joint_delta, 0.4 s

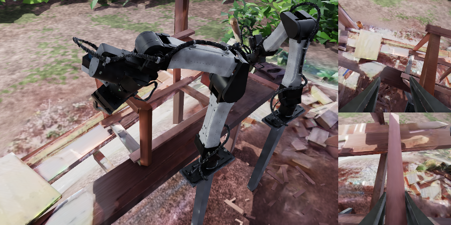R joints -22 105 43 11 -21 -23, 397 -320 17, 68 12 -72, 16 -99 -1, 36. L joints 73 83 104 -78 31 39, 172 507 352, 63 30 -71, 43 -90 0, 60. Camera -363 667 814, 59 -42 -69, -58 -82 0

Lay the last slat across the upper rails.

R455265545220391433464 L500500500500500500499
